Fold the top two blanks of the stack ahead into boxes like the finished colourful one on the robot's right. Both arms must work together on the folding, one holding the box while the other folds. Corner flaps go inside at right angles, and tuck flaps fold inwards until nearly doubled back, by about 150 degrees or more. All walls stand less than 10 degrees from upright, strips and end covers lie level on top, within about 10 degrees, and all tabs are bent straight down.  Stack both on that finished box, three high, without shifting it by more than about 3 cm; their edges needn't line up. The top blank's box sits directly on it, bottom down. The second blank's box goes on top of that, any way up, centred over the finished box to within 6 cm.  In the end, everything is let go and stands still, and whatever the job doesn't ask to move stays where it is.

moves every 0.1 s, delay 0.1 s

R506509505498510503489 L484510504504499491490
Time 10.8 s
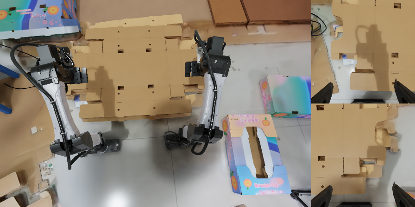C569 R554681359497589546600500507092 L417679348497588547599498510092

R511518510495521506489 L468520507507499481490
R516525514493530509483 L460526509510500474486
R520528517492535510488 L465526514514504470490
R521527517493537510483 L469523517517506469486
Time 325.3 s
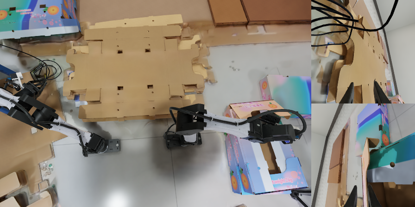C569 R641691307568547556502575434013 L365708358548528583547412503028

R494497509467490493500
R495501508467490494500
R496504507467491496500
R495504505467491497500
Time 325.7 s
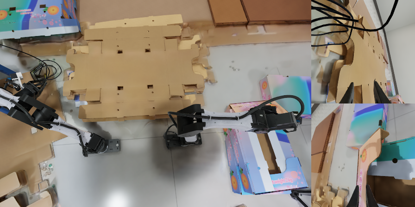C569 R637691312563561549514553416009 L365708358548528583547412503028

R495503505467492497500
R496503504468492497500
R496504504468492497500
R501513502471493497491
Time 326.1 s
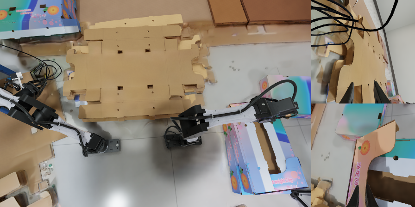C569 R634693317557574535524526407009 L365708358548528583547412503028

R506521501474494497491
R506516497481497498500
R503510495488499499500
R500505495493500499500
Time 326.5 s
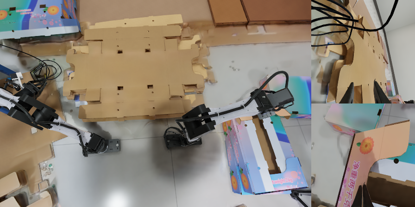C569 R636698319556580523531506405000 L365708358548528583547412503028

R499503497496500499500
R498503499497500500500
R498503500497500500500
R498503500
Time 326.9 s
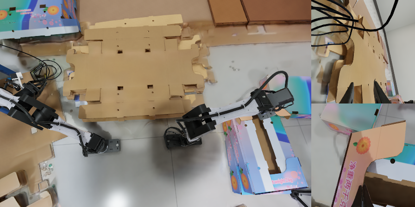C569 R636698318557580520531502405000 L365708358548528583547412503028

R498503500
R498503499
hold
hold
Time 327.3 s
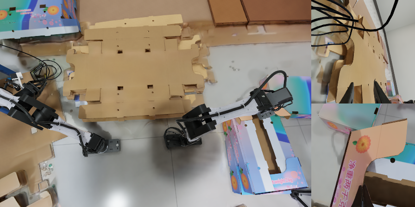C569 R636699318556580519531500405000 L365708358548528583547412503028

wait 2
R498502506
R497506513
R497510513
R498513508
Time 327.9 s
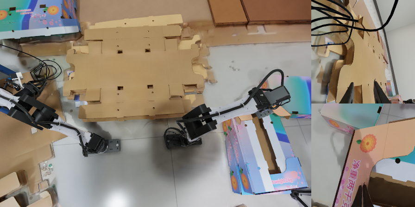C569 R635701320556581519533500406000 L365708358548528583547412503028

R499511499
R500506494
R501502491
R501501490
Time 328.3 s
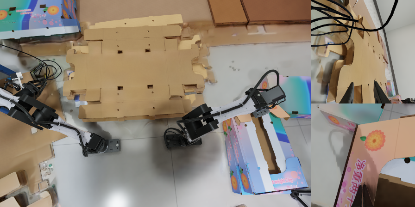C569 R634705322555581519533499406000 L365708358548528583547412503028

R501502488
R501502488
R501500492
R501499493
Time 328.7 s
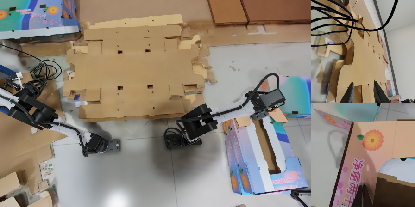C569 R635707319556581517531499405000 L365708358548528583547412503028

R501500493
R501500493
R500501494
R500502495
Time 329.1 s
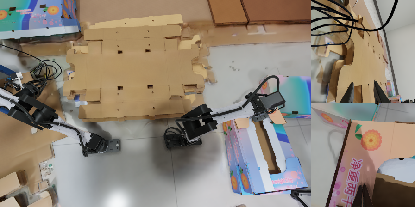C569 R635708317556581517531499405000 L365708358548528583547412503028

R500501495
R500500497
R500497498
R500496498
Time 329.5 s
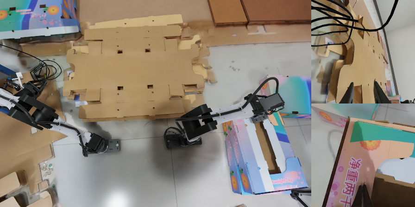C569 R635710316556581517532499405000 L365708358548528583547412503028

R501496498
R501496498
R500497499
R500497500
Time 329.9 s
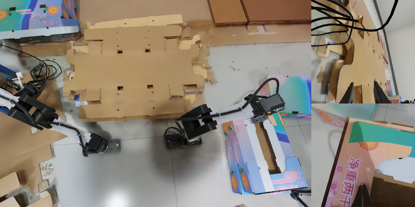C569 R635709316556581518531499405000 L365708358548528583547412503028

hold
hold
hold
hold
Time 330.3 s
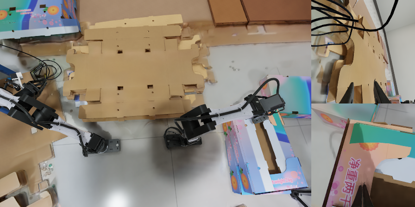C569 R635709316556580519531500405000 L365708358548528583547412503028

R500488500
R501475500
R488456512500499498500
R478441526500498496500
R463450534499489493514
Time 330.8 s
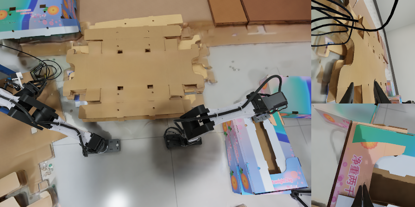C569 R631702317554582519533500406000 L365708358548528583547412503028

R458458536499483488507
R455476529497477488506
R455491526494474490500
R457504524492471491506
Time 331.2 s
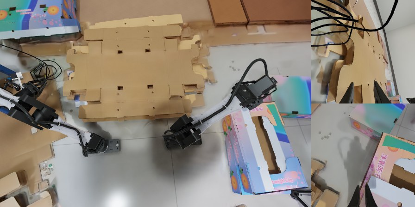C569 R617689329558575533553496415008 L365708358548528583547412503028

R459508526491469491500
R460507526492469489507
R459506526493468489505
R458506526493468489507
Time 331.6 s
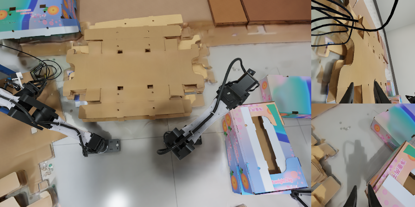C569 R603690337553571546576484437016 L365708358548528583547412503028

R458506526493467489505
R458507527493467489507
R458507527493467489505
R457507526493468489507
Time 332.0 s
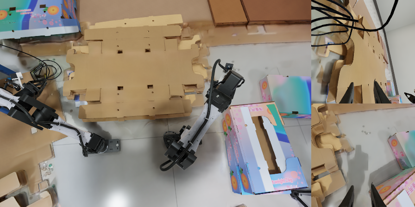C569 R588691346543568560590471468025 L365708358548528583547412503028

R457508524493468488505
R456508519494469487506
R456509515494469486500
R454510509495470484506
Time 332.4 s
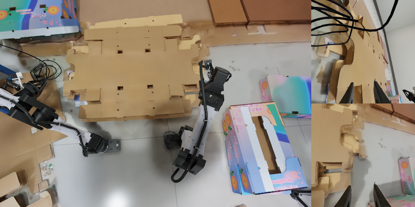C569 R573693353527567570591459503033 L365708358548528583547412503028

R454511505495471482500
R453512497496473480505
R455512493498475478500
R456513487499476477500
